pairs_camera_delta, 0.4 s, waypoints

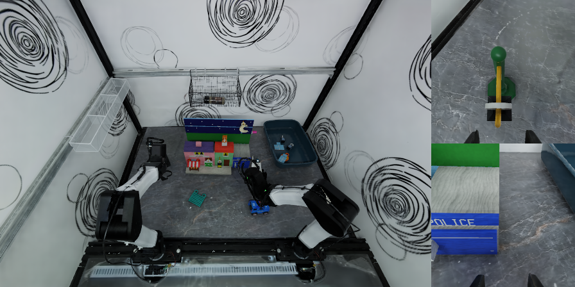R 198 134 923, 7 -39 92, 100 1 -7, 35. L -302 95 919, -35 -3 94, 87 -38 31, 36. Camera 890, 0 -64 -77

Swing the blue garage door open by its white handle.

R: position x=-89 y=+29 z=+8 rotation rx=+10.6 ry=-4.1 rz=+1.3 grip=-1 | L: position x=-1 y=+2 z=-3 rotation rx=-0.2 ry=-0.4 rz=-0.3 grip=+1
